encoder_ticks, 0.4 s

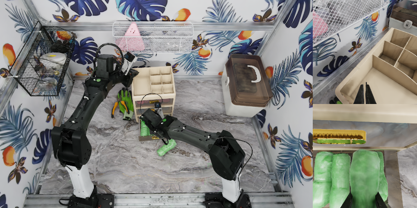R joints 50 113 86 -40 28 39, 352 -5 103, 58 -3 -82, 6 -99 8, 28. L joints -12 111 105 -23 31 19, 530 113 295, 63 -64 -44, -73 -68 -4, 5. Camera -86 26 944, 56 -1 -83, -1 -100 1
2619,3333,3027,1595,2370,2494,28,1915,3307,3244,1781,2397,2262,5

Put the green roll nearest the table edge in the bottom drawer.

2619,3340,3036,1628,2345,2490,22,1916,3317,3235,1744,2393,2259,5
